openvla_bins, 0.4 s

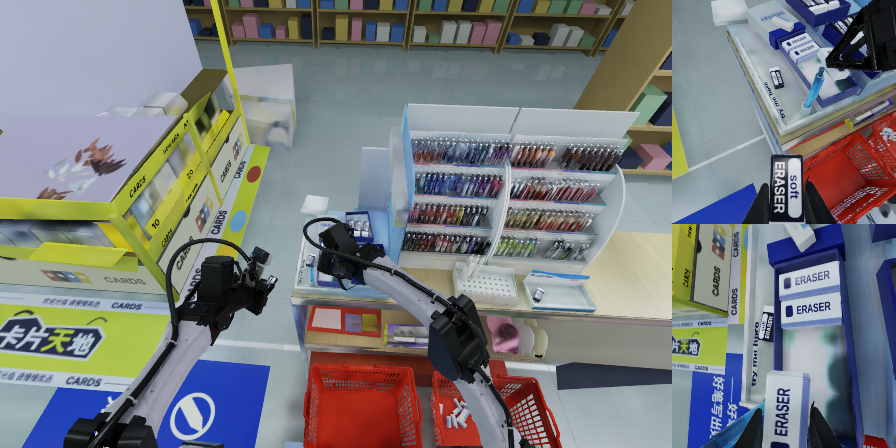R -23 119 934, -30 13 94, 92 30 25, 27. L -176 156 816, 41 -7 91, 86 38 -35, 20. Camera 892, 0 -68 -74

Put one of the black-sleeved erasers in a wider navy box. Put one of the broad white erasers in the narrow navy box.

128 137 137 124 130 127 47 128 127 128 128 128 128 26
